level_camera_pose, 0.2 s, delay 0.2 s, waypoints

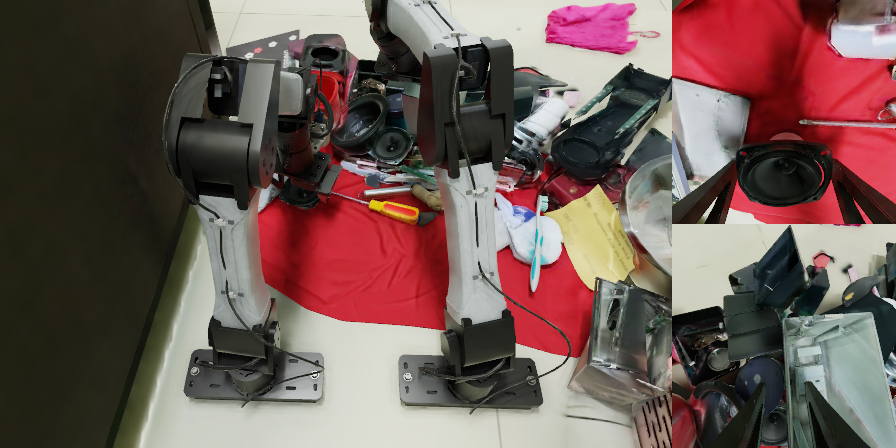R 144 545 758, 39 81 44, 86 -15 -48, 41. L -73 670 591, 4 99 11, 93 0 -37, 92. Camera 705, -1 80 61, 100 2 0
R536636440539581544586485452041 L482668398504599511593500463092

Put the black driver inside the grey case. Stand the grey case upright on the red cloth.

R536637439536583543588485454040 L482668398504599511593500462092
